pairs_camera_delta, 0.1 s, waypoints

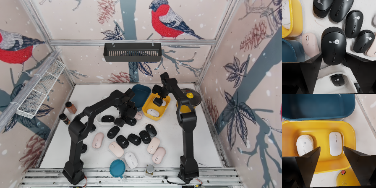R 142 36 1005, -19 43 88, 52 -72 46, 62. L -94 171 896, 14 67 73, -41 71 -57, 54. Camera 878, 0 -65 -76

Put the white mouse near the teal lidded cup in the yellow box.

R: position x=-30 y=+39 z=-47 rotation rx=-8.0 ry=+0.4 rz=+2.9 grip=+1 | L: position x=-50 y=-51 z=+18 rotation rx=+3.9 ry=-3.4 rz=-6.5 grip=-11
